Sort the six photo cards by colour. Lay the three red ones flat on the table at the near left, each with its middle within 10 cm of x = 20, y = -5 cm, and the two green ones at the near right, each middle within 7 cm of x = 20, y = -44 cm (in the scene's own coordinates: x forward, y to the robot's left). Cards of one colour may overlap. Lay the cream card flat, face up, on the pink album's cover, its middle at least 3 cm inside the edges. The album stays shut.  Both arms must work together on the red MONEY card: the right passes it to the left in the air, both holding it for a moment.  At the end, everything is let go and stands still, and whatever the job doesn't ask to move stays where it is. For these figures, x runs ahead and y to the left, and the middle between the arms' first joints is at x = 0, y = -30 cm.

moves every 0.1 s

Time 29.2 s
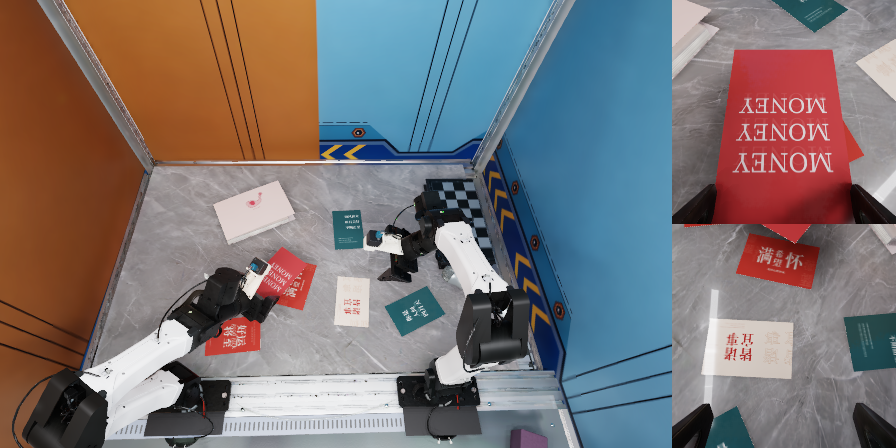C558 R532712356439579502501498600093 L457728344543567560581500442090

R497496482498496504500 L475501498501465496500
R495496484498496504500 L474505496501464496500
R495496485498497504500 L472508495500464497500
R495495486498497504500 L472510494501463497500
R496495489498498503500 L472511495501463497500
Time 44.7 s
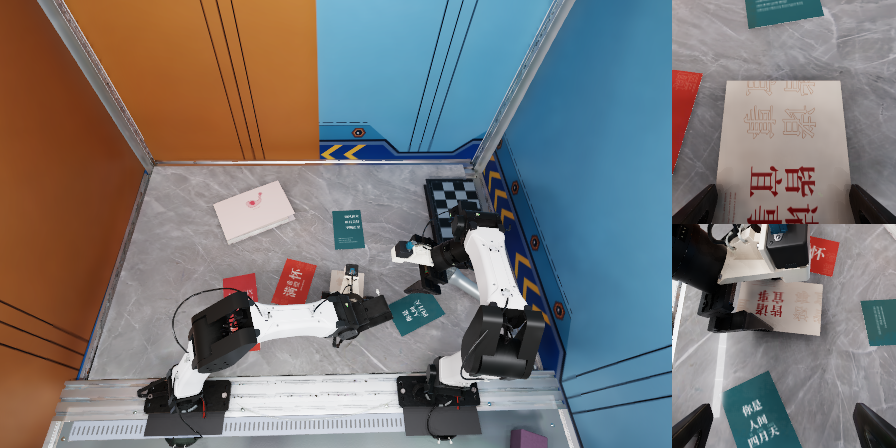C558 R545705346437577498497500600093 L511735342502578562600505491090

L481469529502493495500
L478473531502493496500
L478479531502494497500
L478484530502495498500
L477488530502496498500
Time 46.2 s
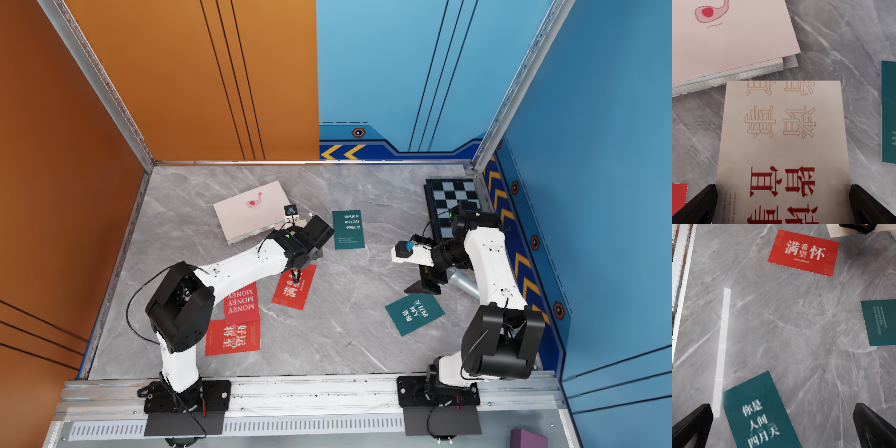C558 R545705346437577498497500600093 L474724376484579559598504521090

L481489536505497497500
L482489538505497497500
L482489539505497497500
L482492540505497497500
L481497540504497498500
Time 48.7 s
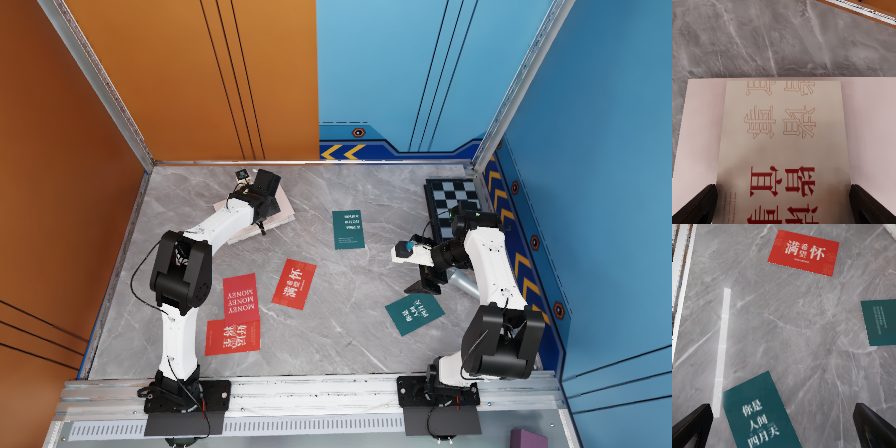C558 R545705346437577498497500600093 L441730410471579554590502544090

L501506510503500500500
L502506510503500500500
L502506510503500500500
L502506510503500500500
L501505509503500500500
L501501507503500500500
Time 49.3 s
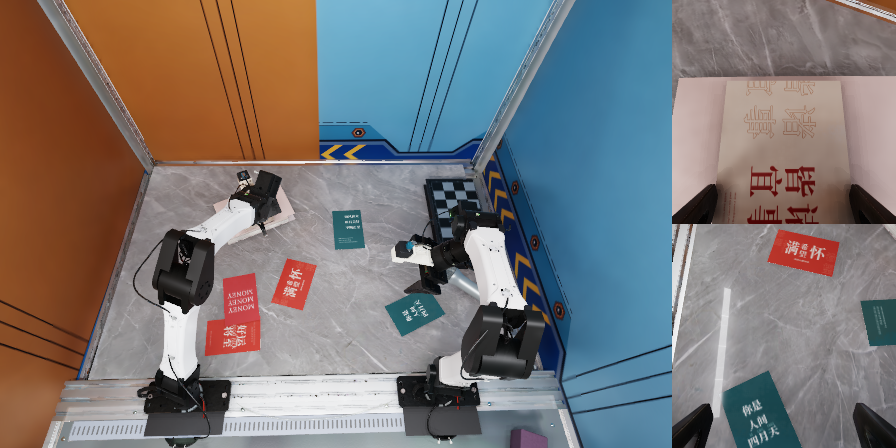C558 R545705346437577498497500600093 L441733411471578555590502544090

L500497505
L500497503
L499498501
hold
hold
hold
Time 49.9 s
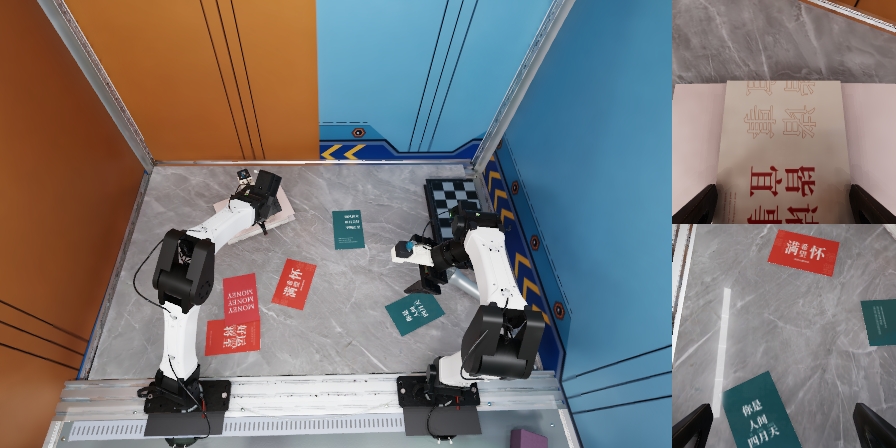C558 R545705346437577498497500600093 L441732412472577557590501544090

hold
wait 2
L502500505503500499500
L504501511506500497500
L504503511506500497500
L503507507504500498500
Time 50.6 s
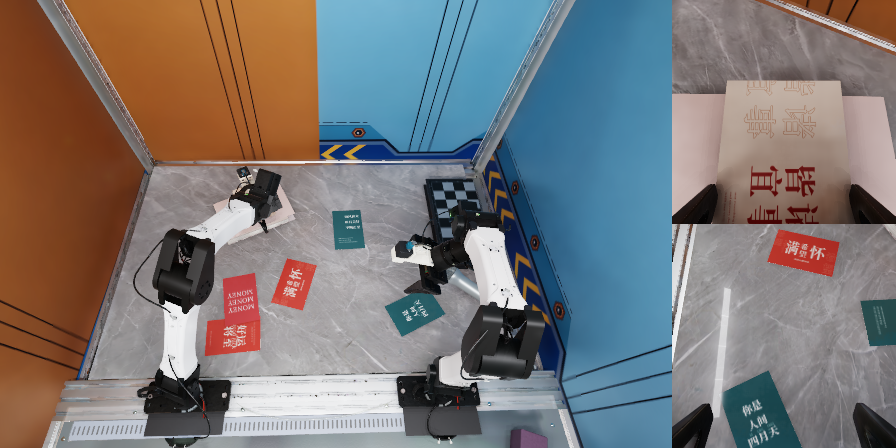C558 R545705346437577498497500600093 L442730415472574561589497545090

L501512502
L501514499
L499515496498500500500
L499514493496500501500
L498514491495500501500
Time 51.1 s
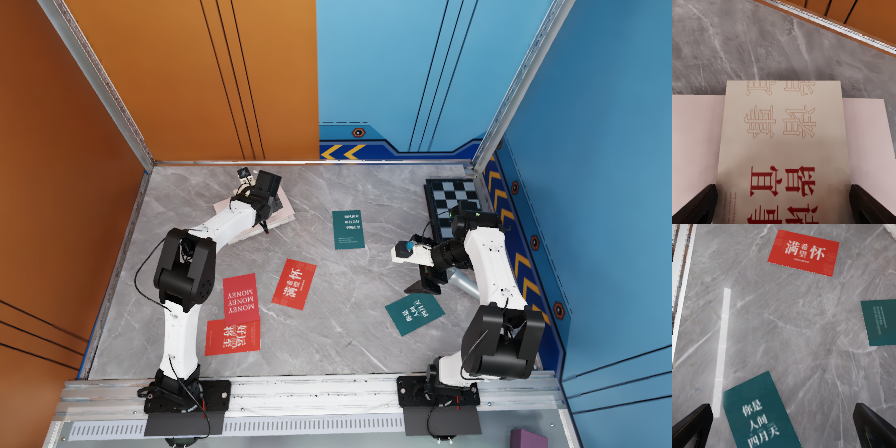C558 R545705346437577498497500600093 L442732416473574561589496545090

L497515489494500502500
L496516487493500502500
L496516487493500502500
L497515489494500502500
L497514490495500502500
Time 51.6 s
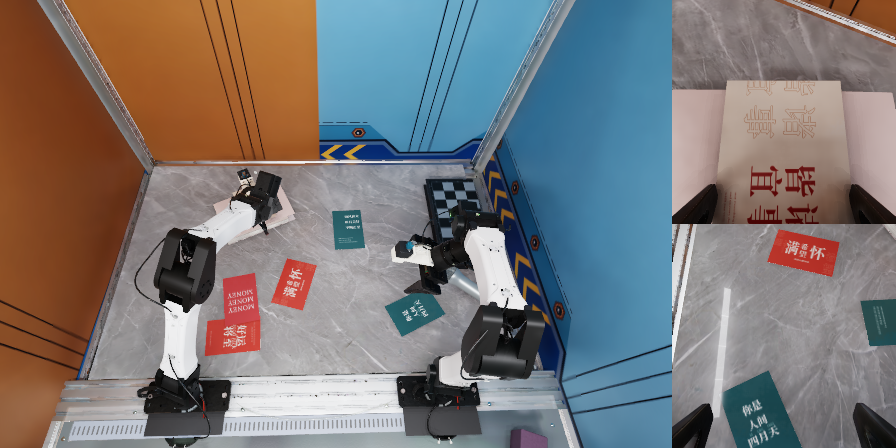C558 R545705346437577498497500600093 L441733414472575560589498545090

L498513491495500501514
L498513491496500501505
L498512492496500501500
L499511493496500501500
L500506496
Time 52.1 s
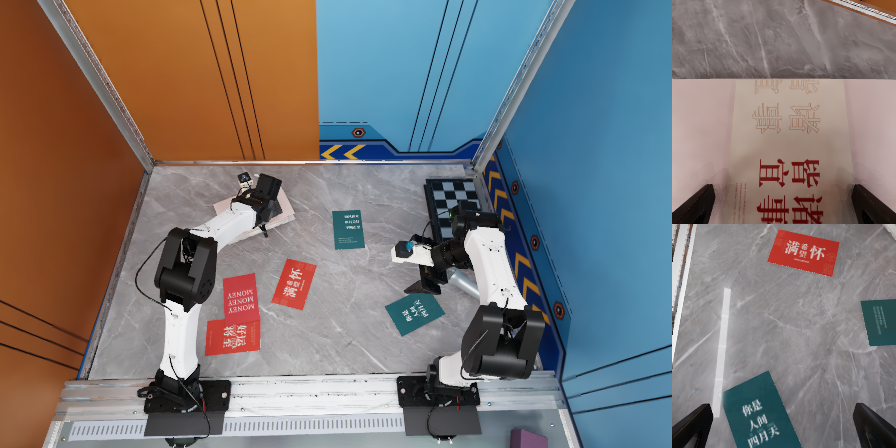C558 R545705346437577499497500600093 L441736412471577557589501545094

L500502498
hold
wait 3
R496502515504504500500 L501491499
R493503530509508500500 L501483499
R491503538511511499500 L501477500
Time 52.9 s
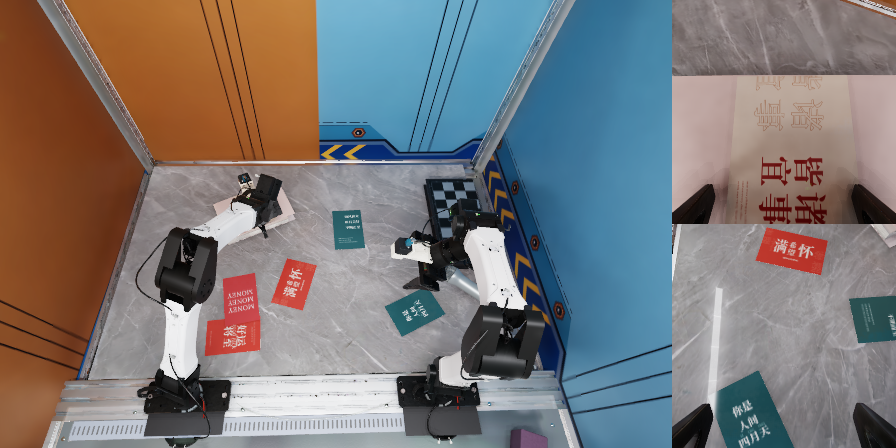C558 R545706350437578505501495600093 L440736412470578555589502545094

R486503543512514500500 L503469498501502499500
R483503546512517502500 L506461497502504499500
R485501542511517502500 L508458497503505498500
R483501543509520502500 L517455494507509497500
R481501543507523502500 L525456491509513496500
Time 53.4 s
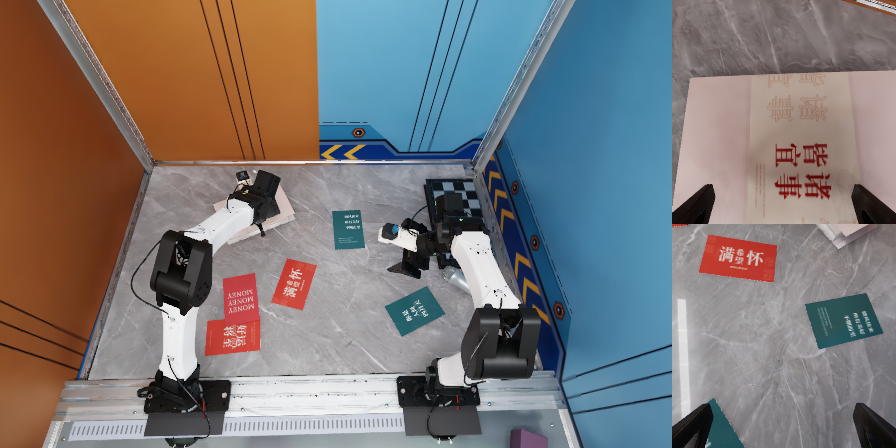C558 R539709363439576522519487597093 L440730408471579554591505542094

R478502544506526503500 L531466481508516496500
R478502546505528504500 L535476476506518497500
R480502548506529504500 L534483474504518497500
R480503549506529504500 L532485474503518497500
R481511546502529503500 L531486473503518497500
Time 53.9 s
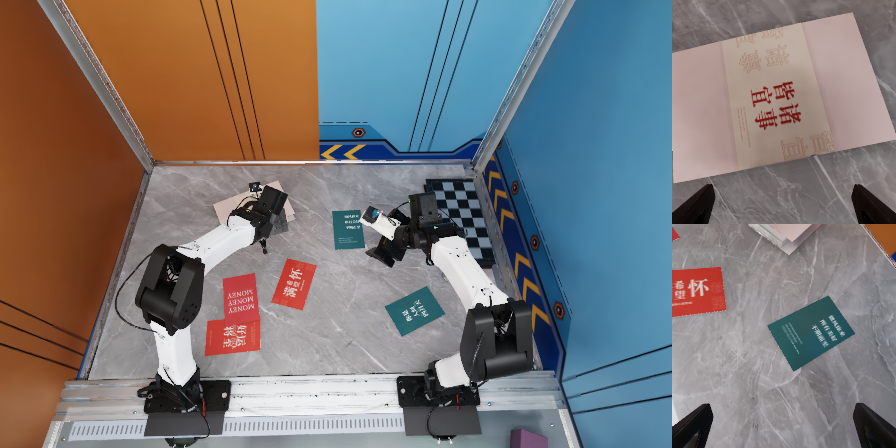C558 R529711375446574540545486588093 L450729395481580557597506523094

R482517542499530503500 L531486473504518497500
R485523537496530501500 L532487472504517497500
R487524533495530499500 L532488473504517497500
R488522534495530498500 L532489473504517497500
R488518537498530497500 L531489472504517497500
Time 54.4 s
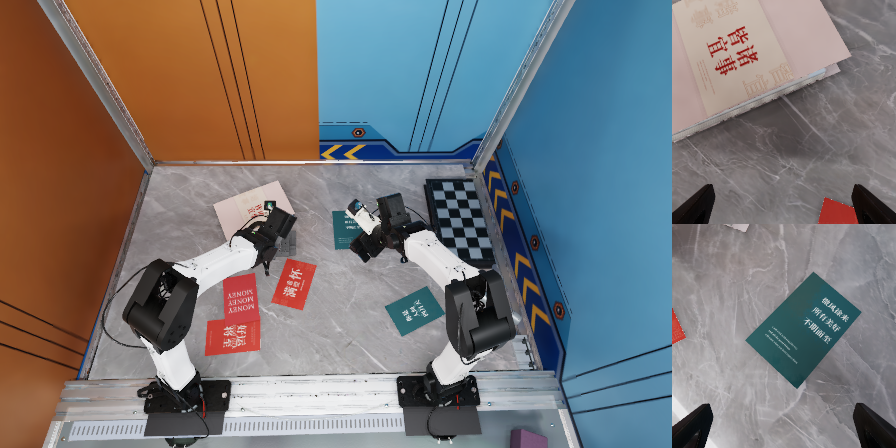C558 R522724383462582544570494571093 L459731381491581557600509503094

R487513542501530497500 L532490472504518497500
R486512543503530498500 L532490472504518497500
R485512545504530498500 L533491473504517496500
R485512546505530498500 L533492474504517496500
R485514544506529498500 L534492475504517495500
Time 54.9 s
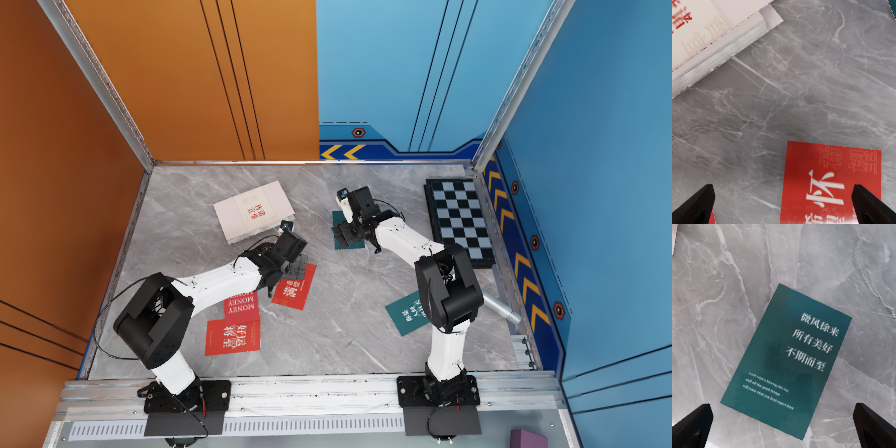C558 R514732396481585550588492547093 L468734367501582557598511483094

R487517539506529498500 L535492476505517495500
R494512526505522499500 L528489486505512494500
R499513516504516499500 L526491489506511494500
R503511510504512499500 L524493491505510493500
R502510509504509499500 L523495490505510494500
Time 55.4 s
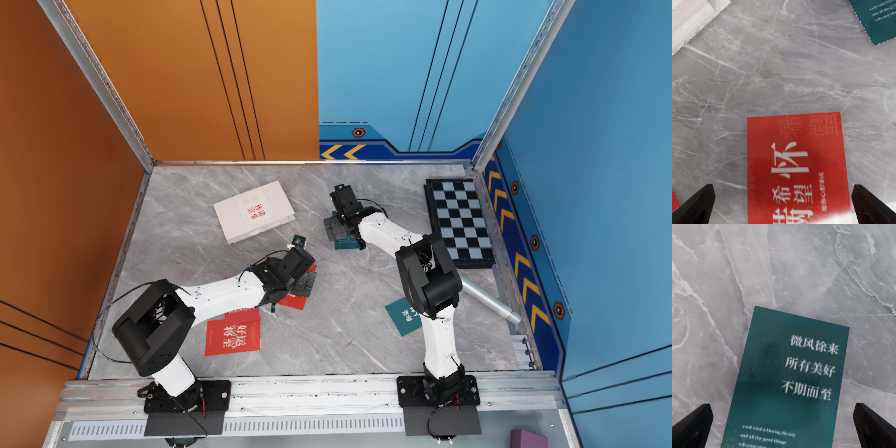C558 R512738402493585553596490528093 L475737359508582556594512469094

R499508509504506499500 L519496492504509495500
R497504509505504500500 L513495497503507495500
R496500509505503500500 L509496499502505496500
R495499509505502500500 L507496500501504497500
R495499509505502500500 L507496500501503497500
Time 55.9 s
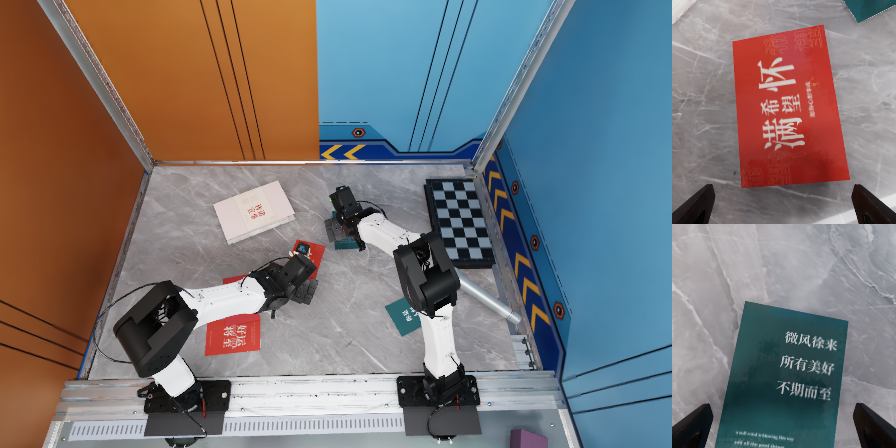C558 R513740402495585552596490525093 L476739357510583555593512464094

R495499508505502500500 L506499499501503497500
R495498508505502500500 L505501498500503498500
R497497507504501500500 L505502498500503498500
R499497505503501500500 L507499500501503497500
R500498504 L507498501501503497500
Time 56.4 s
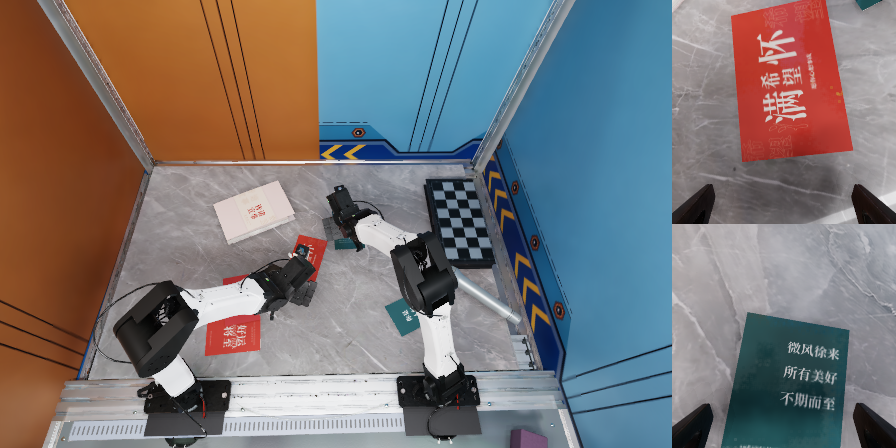C558 R512740403496583556597489523093 L475741356510583554592513463094

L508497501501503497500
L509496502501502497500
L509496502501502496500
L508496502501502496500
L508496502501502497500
